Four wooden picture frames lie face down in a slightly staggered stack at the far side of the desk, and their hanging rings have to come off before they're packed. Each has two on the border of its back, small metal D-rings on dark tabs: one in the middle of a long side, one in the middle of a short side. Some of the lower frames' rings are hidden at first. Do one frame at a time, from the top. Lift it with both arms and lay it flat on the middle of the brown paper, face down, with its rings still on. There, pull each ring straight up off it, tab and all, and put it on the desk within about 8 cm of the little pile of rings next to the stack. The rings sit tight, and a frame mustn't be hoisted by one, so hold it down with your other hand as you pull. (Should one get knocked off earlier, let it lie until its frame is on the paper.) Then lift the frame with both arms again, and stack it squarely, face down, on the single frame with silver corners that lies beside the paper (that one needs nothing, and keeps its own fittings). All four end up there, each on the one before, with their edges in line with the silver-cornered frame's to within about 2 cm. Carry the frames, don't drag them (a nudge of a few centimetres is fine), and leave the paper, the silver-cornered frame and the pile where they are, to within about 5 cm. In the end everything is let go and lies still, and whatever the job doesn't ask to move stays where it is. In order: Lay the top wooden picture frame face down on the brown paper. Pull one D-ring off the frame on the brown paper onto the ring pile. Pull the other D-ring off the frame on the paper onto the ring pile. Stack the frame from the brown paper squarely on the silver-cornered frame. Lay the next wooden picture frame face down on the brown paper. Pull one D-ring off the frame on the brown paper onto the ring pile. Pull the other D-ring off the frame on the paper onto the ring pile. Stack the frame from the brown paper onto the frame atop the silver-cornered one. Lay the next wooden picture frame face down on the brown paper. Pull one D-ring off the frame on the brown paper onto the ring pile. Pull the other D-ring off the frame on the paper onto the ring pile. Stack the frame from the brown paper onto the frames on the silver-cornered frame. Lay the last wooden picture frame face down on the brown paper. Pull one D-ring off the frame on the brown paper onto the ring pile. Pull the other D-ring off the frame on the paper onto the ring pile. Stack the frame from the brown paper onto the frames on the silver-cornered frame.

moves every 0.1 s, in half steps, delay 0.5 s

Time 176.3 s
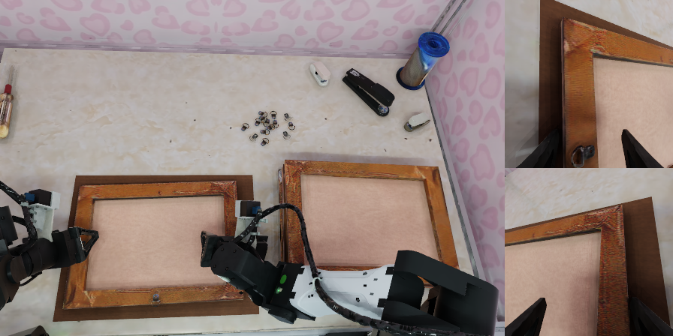C564 R503704311463564567591539514086 L432708308539576552588453502064

R450528463529418468460 L504500470490574539493
R437530457535404465471 L501500468491586549500
R432524458539398467465 L501502463491596553494
R432520458539398470479 L497504458492600556500
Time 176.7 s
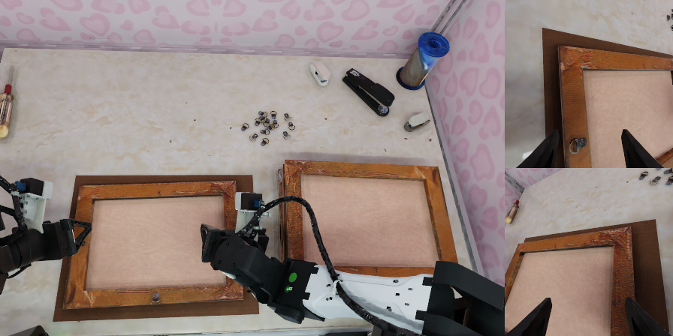C564 R501695311458560568589540520070 L431700310540576551590456495063

R448520466533412476484 L492506455491602558493
R458518472528426482500 L489508456490602559495
R469518481519448493500 L486508461487602560500
R477518488510466499500 L481508465489600561500
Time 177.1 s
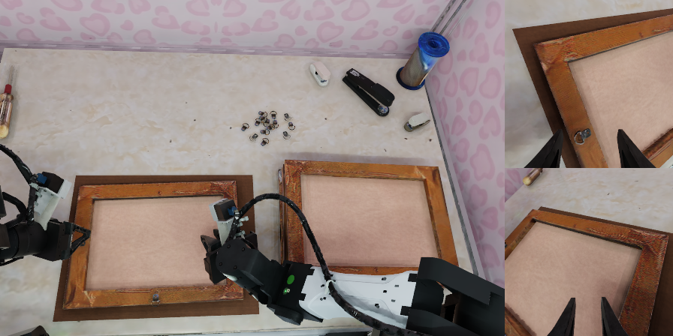C564 R494698307444560558580522555021 L432700308542584535589470466055

R484524492505480503500 L478508470489592557500
R490528494502486504500 L476506474490586555500
R501536491498492499500 L476504478491568546500
R515542488494494494500 L475500483492554540500
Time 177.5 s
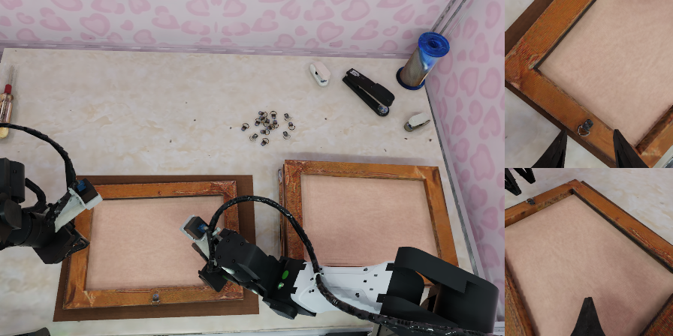C564 R488703303433561542554502584000 L433701305531594515566490426047

R546566474485496479500 L477510488495534527500
R576598460476496462500 L480520490496518518500
R603630446468496445500 L485526491496510514500
R633662431459496428500 L487532487495504511500
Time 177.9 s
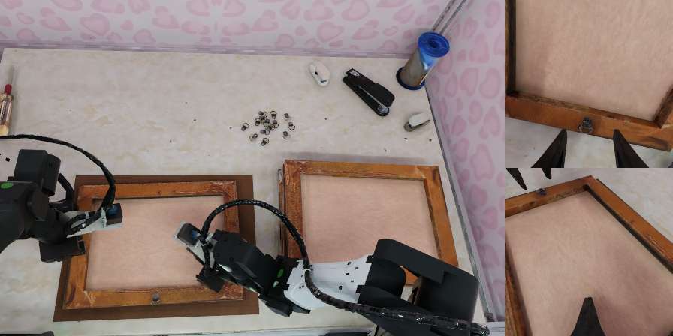C564 R486706302430560538546498589000 L433703304512599504527501404047

R632660433461496429500 L489530484494502510500
R631656432460496431500 L490526482495502509500
R631656432462496432500 L490520478492502509500
R631656432462496432500 L492520471490502508500
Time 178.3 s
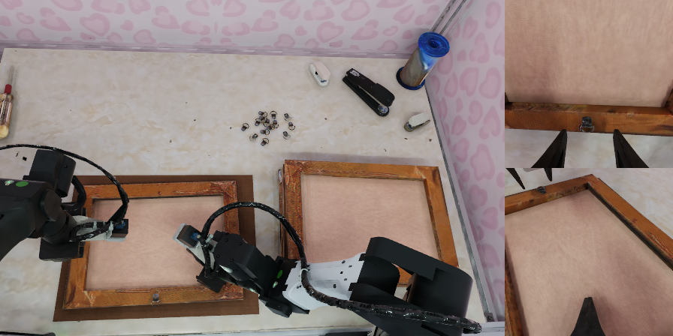C564 R486707302429559538546497589000 L432705304502600502510502400047

R631656432462496432500 L492520471490502508500
R630656434462496432500 L492520471490502508500
R630656434462496432500 L491520473490502508500
R630656434462496432500 L492520471490502508500
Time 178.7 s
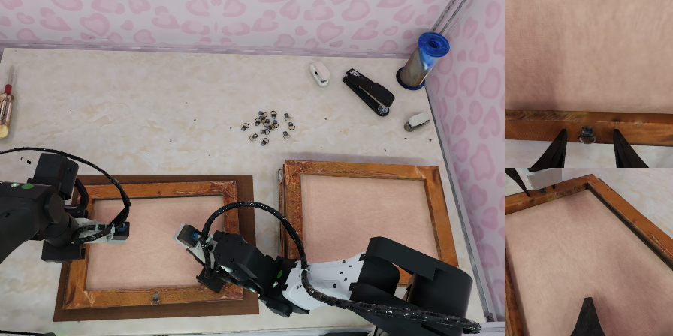C564 R486707302429559538546498589000 L431708304501600502509502400047

R631656432463496430500 L492520471490502508500
R631656432463496430500 L492520471490502508500
R631656432463496430500 L491520473490502508500
R631656432462496432500 L492520471490502508500
R650672423456496422500 L490514478492502509489
R668688413453496412500 L492510483495500509489
R668686413453496412500 L492508490496500507484
R667684415452496414500 L490506496497498505489
R664682415453496415500 L491506499497498505484
R664682415453496415500 L493504500497500505489
R664682415453496415500 L495504497495500504477
R664682415453496415500 L495504492495500504482
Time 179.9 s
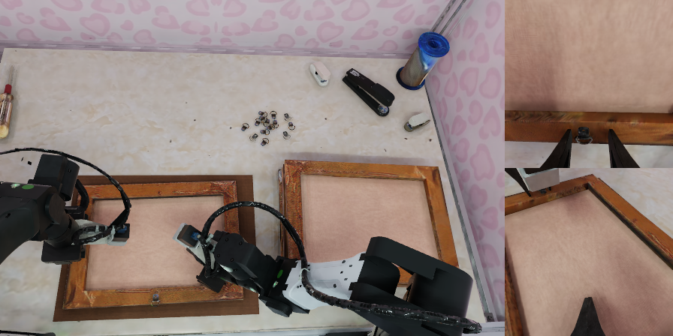C564 R486707302429560538546498589000 L431708303501600501508501400035

R664682415453496415500 L495504492495500504484
R664682415453496415500 L495504492495500504484
R664682415453496415500 L495504490495500504484
R664682415453496415500 L496504491495500504490
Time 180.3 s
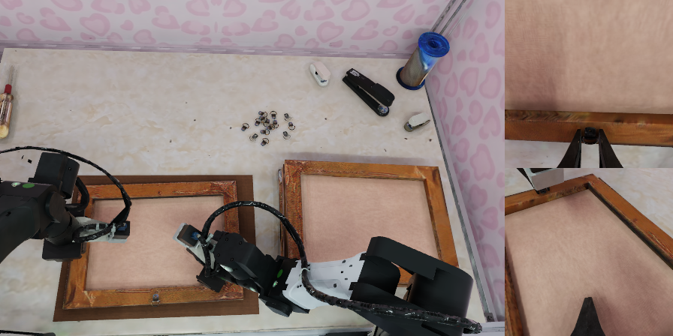C564 R486707302429560538546498589000 L431708304501600502508502400018

R664682415453496415500 L496504491495500504490
R664682415453496415500 L494504491495500504490
R664682415453498415500 L495504492495500504490
R664682415453498415500 L495504490495500504490
R664682415453496415500 L496504491495500504490
R664682415453496415500 L496504491495500504490
R664682415453496415500 L494504491495500504490
R664682415453496415500 L497494501498500503490
R664682415453496415500 L498484511501500503490
R664682415453496415500 L499474521503500502490
R664682415453496415500 L503466530506500501490
R664682415453498415500 L503450530509500501490
R664682415453498415500 L501436529511500502490
R664682415453496415500 L505416531513496501490
R664682415453496415500 L507412519512494500490
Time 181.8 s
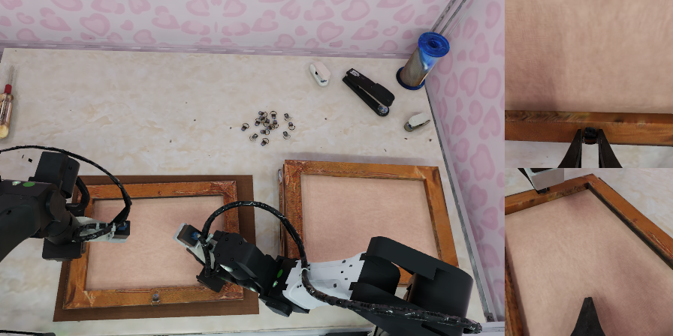C564 R486707302429560538546498589000 L431708304501600501508501400017

R664682415453496415500 L536436522506484494490
R664682415453496415500 L564456541503476488490
R664682415453496415500 L599474572504466479490
R664682415453496415500 L615486592504458474490
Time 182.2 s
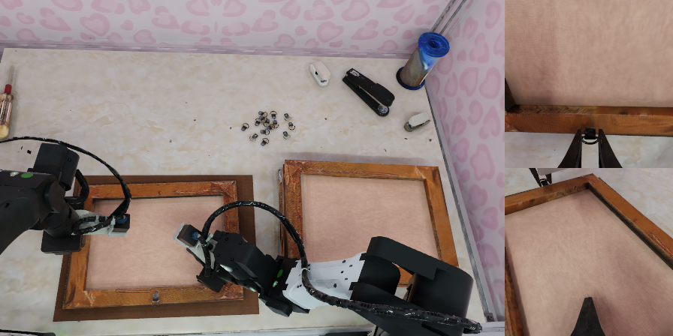C564 R486707302429560538546498589000 L432704308501600504508504400017

R664682415453496415500 L624488604508452472490
R664682415453498415500 L626484612511450471490
R664682415453496415500 L627482618512448470490
R664682415453496415500 L628480620512448470490
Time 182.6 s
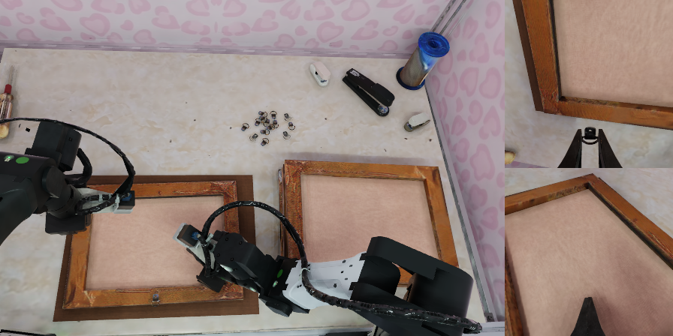C564 R486707302429560538546498589000 L437694317504599512513511401017

R664682415453496415500 L628482620512448470490
R664682415453496415500 L629480619513448471490
R664682415453496415500 L625480621513448471490
R664682415453496415500 L622478622515448472490
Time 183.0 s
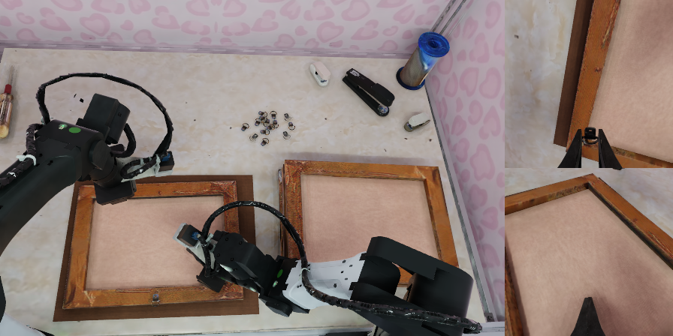C564 R486707302429560538546498589000 L457695333514598516531511406017

R664682415453496415500 L618478621514448473490
R664682415453498415500 L616480618513448475490
R664682415453498415500 L614484617513448475490
R664682415453496415500 L612490613510446476490
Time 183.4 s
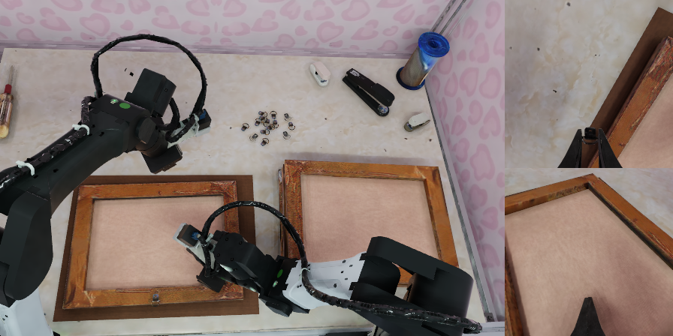C564 R486707302429560538546498589000 L477695353523594526552511415017

R664682415453496415500 L595508598513452475490
R664682415453496415500 L576526582515458476490
R664682415453496415500 L540542546508468486490
R664682415453496415500 L521536534510478492490
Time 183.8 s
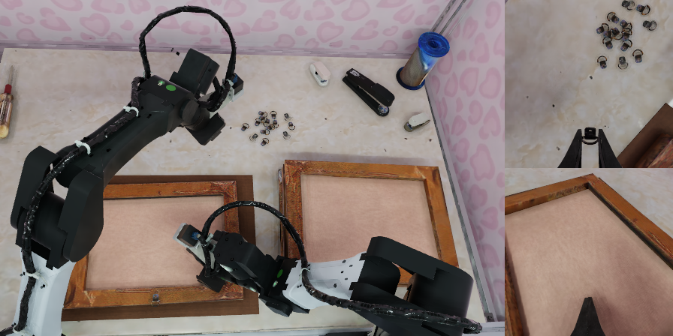C564 R486707302429560538546498589000 L498694372530588537569507428017

R664682415453496415500 L510520522509484496490
R664682415453496415500 L506506520511488497490
R664682415453496415500 L507512516507490500490
R664682415453496415500 L504526509503492502490
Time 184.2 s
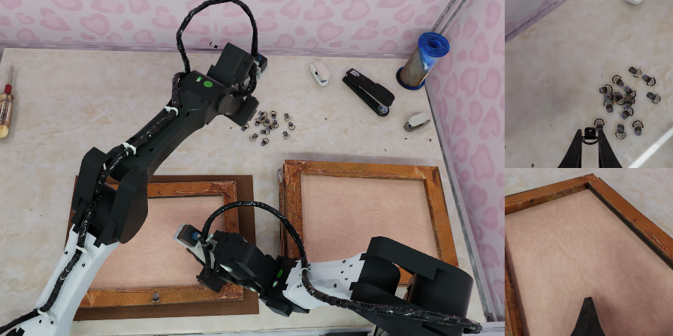C564 R486707302429560538546498589000 L514699387533582547581501442017

R664682415453498415500 L503534507503492502490
R664682415453498415500 L503528507503494502490
R664682415453498415500 L503522507506494501490
R664682415453496415500 L501522505503494502490
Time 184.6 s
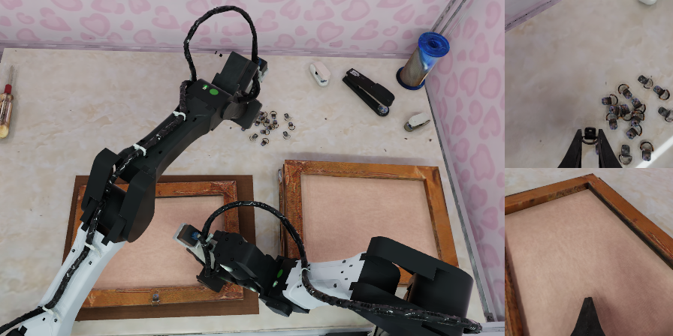C564 R486707302429560538546498589000 L515704390533580550584499446017

R664682415453496415500 L498528499501494505506
R664682415453496415500 L496528495499494506500
R664682415453496415500 L483554478488494512514
R664682415453496415500 L471590456478494521511
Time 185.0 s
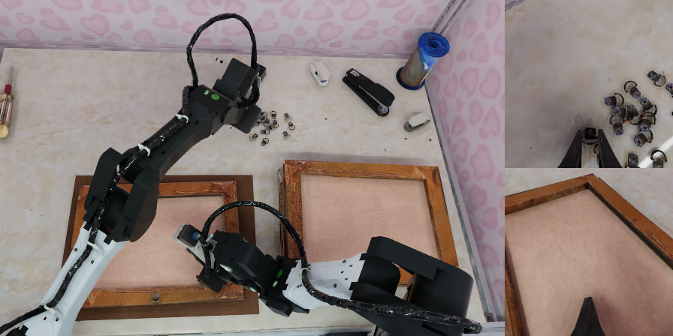C564 R486707302429560538546498589000 L515710390532581549585499447017

R664682415453496415500 L472588457479494520507
R664682415453496415500 L472580462479494520500
R664682415453496415500 L472580462480494518500
R664682415453496415500 L472580462480494518500
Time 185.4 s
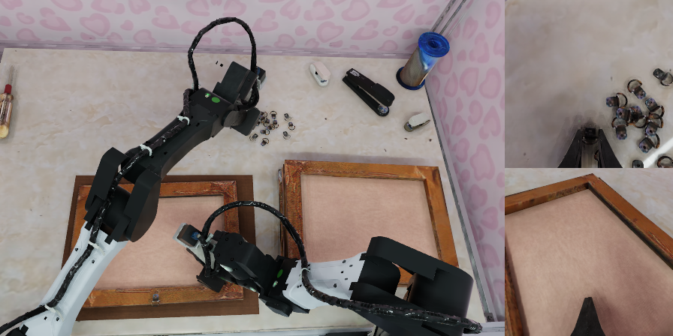C564 R486707302429560538546498589000 L515713390532581549585499447019

R664682415453496415500 L472580462480494518500
R664682415453498415500 L473580460480494518500
R664682415453498415500 L473580460480494518500
R664682415453496415500 L473580460480494518500
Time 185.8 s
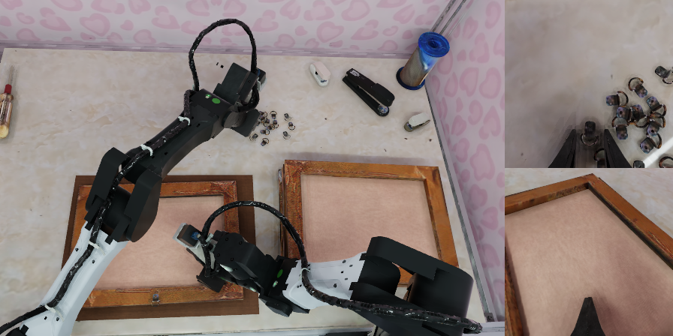C564 R486707302429560538546498589000 L515713389531582548585499447028

R621634436465496439500 L487532483489496510500
R578586456477496460500 L501482503500500500500
R535540477487496483500 L501458503503500499500
R491498499500496504500 L503434502
R492486498493500503514 L504418500507498497500
R494474494490504501506 L503406502509496494500
R494464487476520490507 L477410472494490494500
R495458481464538483500 L453394450481482493500
R495474459449556469513 L418392419474476489492
R506504445437570454510 L395398403474470484492
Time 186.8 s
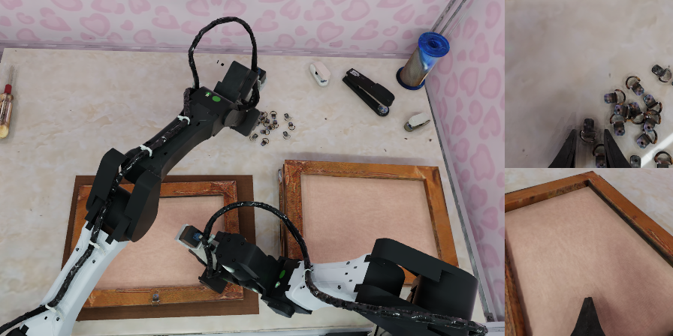C564 R487707302430560538546498589001 L515711389532582547584498446028

R522534429425580442516 L378424385473468483492
R534556422420584435511 L386438395479468480500
R546568413419588429517 L395452400480470479494
R552562407420588428511 L397460397479472480500
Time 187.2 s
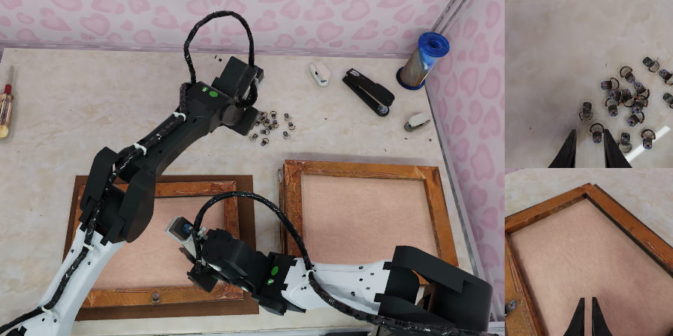C564 R481698301433564539553505584010 L512707384531586541586494449027

R555552414426582434513 L398462395478472482494
R559544419431574437508 L397464392478472482500
R568542438442560446500 L399466385475472483500
R567540452454548453500 L398474375473474483500
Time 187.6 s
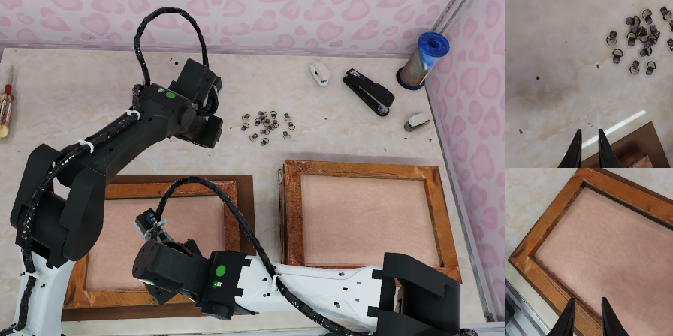C564 R471694291455583532578519560030 L491700364529591528592482464016

R565546467468530464500 L409478362469474486500
R551548475478518475500 L417484348466476486500
R541550483484512481500 L441504359464478485491
R540554489487508483500 L457522371463480487491
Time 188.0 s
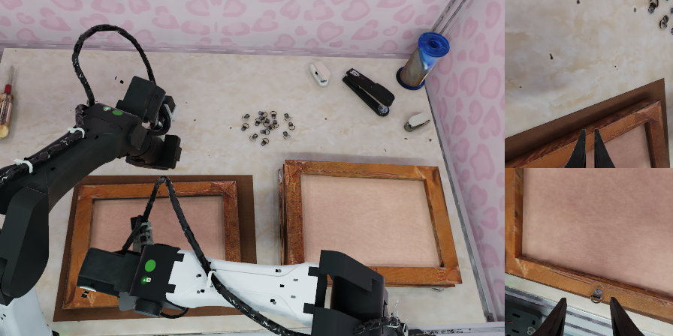C564 R468698282483598514596513523045 L473699346533592520594471481009

R538556491488506481500 L480540410469484490500
R537554492488506481500 L492544441475488492500
R541554490489504479500 L500536469485492493500
R549556488489504477500 L500534484490494496500
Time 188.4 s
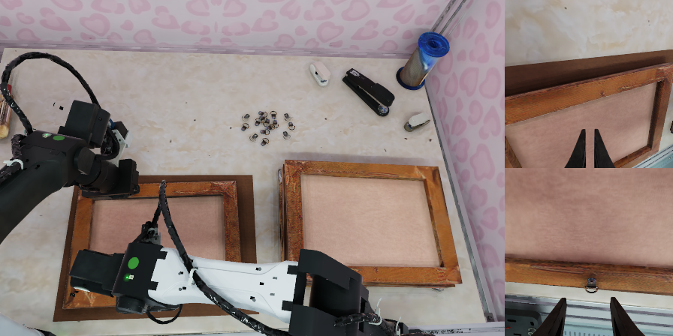C564 R471702278494600504599506509045 L456697327537592513593463499005

R549546488489504477500 L501534487494496499500
R544538489489504479500 L502534489496496500500
R544536489489504479500 L498528487495496501500
R544534489489504479500 L496524484491496504500
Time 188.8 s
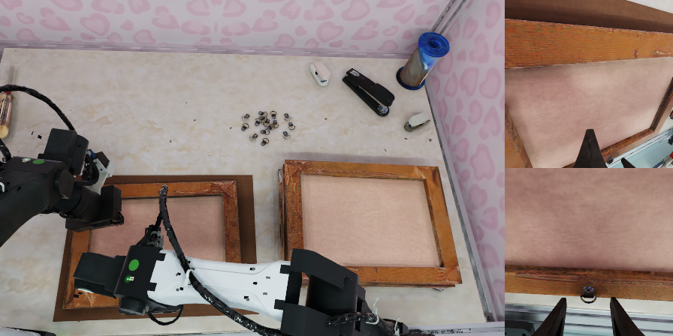C564 R472706277495600503600505508045 L452702315541591503590459511000

R544534489489504479500 L484528472487496511500
R544534489489504479500 L475538457480498518500
R544536489489504479500 L465550446475496525500
R544536489489504479500 L454560434470496531500
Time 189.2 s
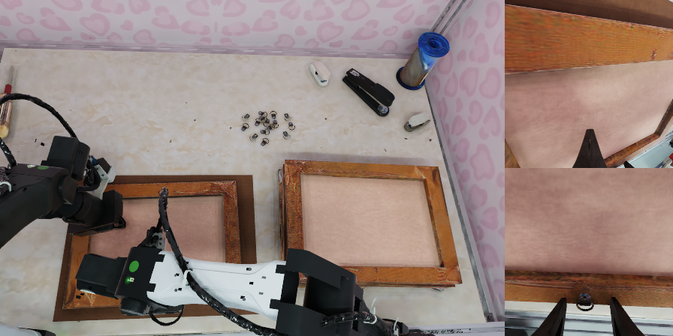C564 R472708277496600502600503508045 L452707314542590503590458512000

R544534489489504479500 L456560433470496531500
R542534488489504479500 L456558433470498531500
R542534488489504479500 L456558433471496529500
R543534491491504480500 L456558433471496529500
R544534489491504480500 L458558434470496531500
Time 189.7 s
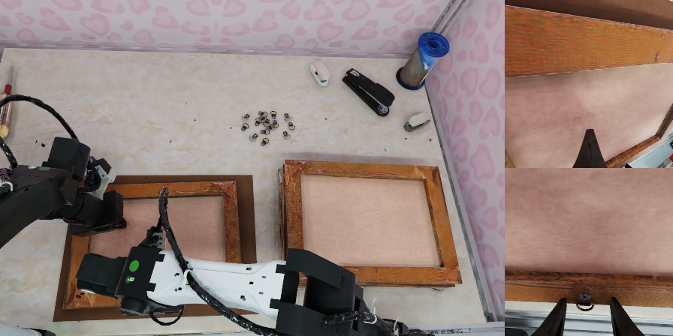C564 R472708277496600502600504507045 L452708315543590503590457512000

R542534488492504479500 L456558433470498531500
R542534488491504480500 L456558433470496531500
R544534489492504479500 L455558435470496531500
R536528491491504480490 L456558433470496531500
R530520493492504483490 L456558433470498531500
R525516494493502484484 L458558434470498531500
R514514497494502487489 L456558433470496531500
R511510497495500490484 L456558433470496531500
R512508500497498489489 L456558433470496531500
R517508499497500489478 L456558433470496531500
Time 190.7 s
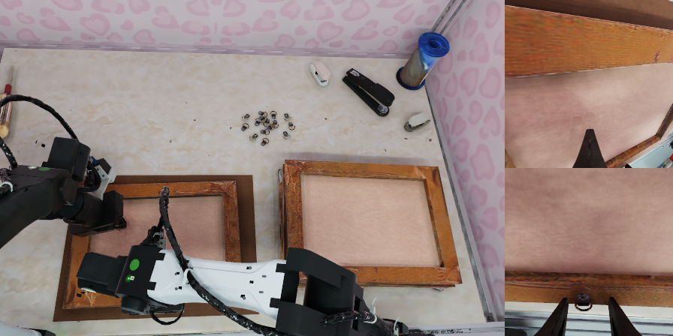C564 R473708277497600501600503507039 L452708315543590504590457512000

R522508499497500489482 L456558433470496531500
R522508499497500489483 L456558433470496531500
R522508499497500489483 L456558433470496531500
R522508499497500489483 L458558434470496531500
